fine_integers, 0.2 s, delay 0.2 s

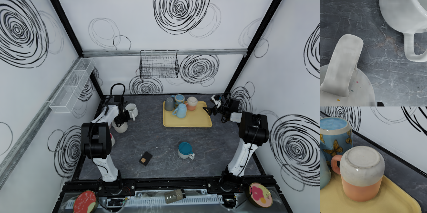R 515 -315 125, 72 63 -29, 68 -73 10, 95. L 398 304 97, 28 -2 -96, 32 -94 11, 11. Camera -131 69 875, 65 -2 -76, -3 -100 0
51475,-31536,12544,-20817,-9021,-16022,9460,39841,30360,9669,30028,5130,4326,1071

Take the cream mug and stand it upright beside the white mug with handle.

51410,-30002,9138,-20967,-8421,-14809,9460,42135,30591,8569,30766,5654,4416,0
